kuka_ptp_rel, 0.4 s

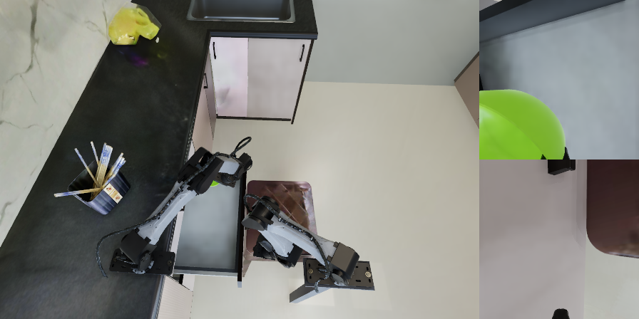R joints 59 182 45 83 -4 65, 135 -59 -286, 23 53 -81, 0 -84 -55, 0. L joints -34 171 115 -35 -31 -23, 434 120 -213, 29 44 -85, -13 -86 -49, 5. Camera -158 -16 907, 54 4 -84, 6 -100 -1

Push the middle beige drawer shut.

R: PTP_REL {A1 1.38, A2 -1.22, A3 1.11, A4 -2.35, A5 0.74, A6 1.17}
L: PTP_REL {A1 0.72, A2 -7.29, A3 -2.58, A4 -3.24, A5 1.69, A6 -0.13}
L: GRIP(0.0)
